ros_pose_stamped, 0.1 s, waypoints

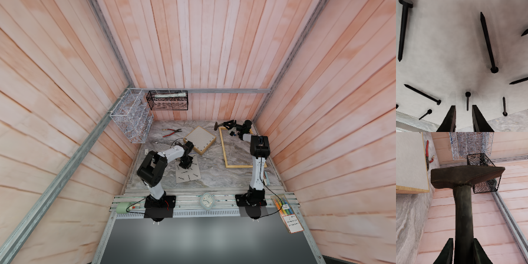R 554 -187 170, 31 95 4, 8 -7 99, 21. L 227 124 25, -12 -18 -98, 85 -52 -2, 18. Camera -114 66 878, 63 -2 -77, -2 -100 1
right_pose: {position: {x: 0.5535, y: -0.1870, z: 0.1701}, orientation: {x: 0.144, y: 0.677, z: 0.718, w: 0.076}}
right_gripper: {position: 0.0211}
left_pose: {position: {x: 0.2268, y: 0.1242, z: 0.0252}, orientation: {x: 0.867, y: 0.487, z: -0.098, w: 0.046}}
left_gripper: {position: 0.0182}

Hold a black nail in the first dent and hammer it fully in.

right_pose: {position: {x: 0.5535, y: -0.1870, z: 0.1701}, orientation: {x: 0.148, y: 0.675, z: 0.719, w: 0.076}}
right_gripper: {position: 0.0000}
left_pose: {position: {x: 0.2289, y: 0.1224, z: 0.0263}, orientation: {x: 0.868, y: 0.484, z: -0.094, w: 0.059}}
left_gripper: {position: 0.0184}
